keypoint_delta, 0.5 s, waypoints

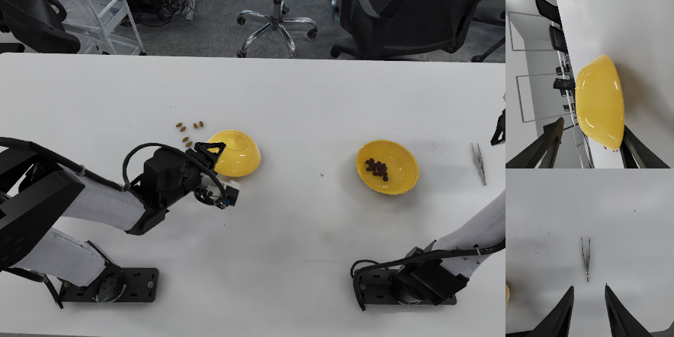R 590 616 390, 6 100 6, 99 -6 -12, 39. L -87 645 367, 55 43 71, -26 90 -34, 66. Camera 715, -1 89 46, 100 1 0

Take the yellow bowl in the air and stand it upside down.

R499497499498501503506499502 L512490515466552458502528505
